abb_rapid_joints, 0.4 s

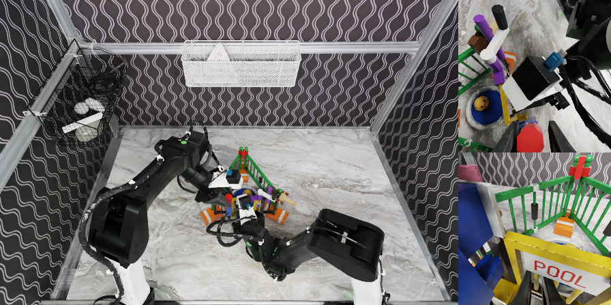R joints 61 114 40 52 39 15, 305 30 72, 90 33 -28, 34 -94 0, 12. L joints -21 104 86 -69 46 81, 279 66 171, -22 -68 -70, -96 26 5, 33. Camera -125 56 891, 63 1 -78, 0 -100 -1
T_ROB_R: MoveAbsJ [61.4,113.9,39.8,51.9,39.2,15.0], vmax, fine, tool0;
T_ROB_R: g_MoveTo 12.0;
T_ROB_L: MoveAbsJ [-20.9,104.0,86.5,-69.1,46.3,81.0], vmax, fine, tool0;
T_ROB_L: g_MoveTo 33.3;

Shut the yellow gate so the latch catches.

T_ROB_R: MoveAbsJ [61.4,113.9,39.8,52.1,39.1,14.9], vmax, fine, tool0;
T_ROB_L: MoveAbsJ [-21.1,102.9,86.9,-68.5,45.7,80.8], vmax, fine, tool0;
T_ROB_L: g_MoveTo 33.7;
